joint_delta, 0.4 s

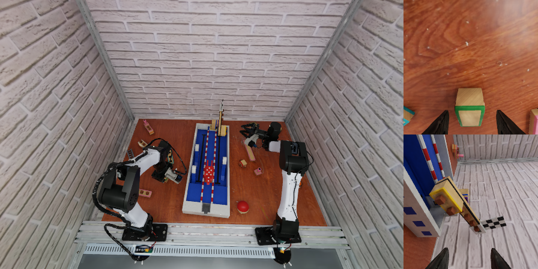R joints -10 139 86 50 -75 -91, 546 -195 130, 35 94 -1, 5 -1 100, 44. L joints -11 94 55 -52 0 102, 262 255 39, -1 0 -100, -92 39 1, 53. Camera -118 50 890, 63 1 -78, 2 -100 1

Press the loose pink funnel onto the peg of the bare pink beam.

R500500500500500500501 L501509482536500500499
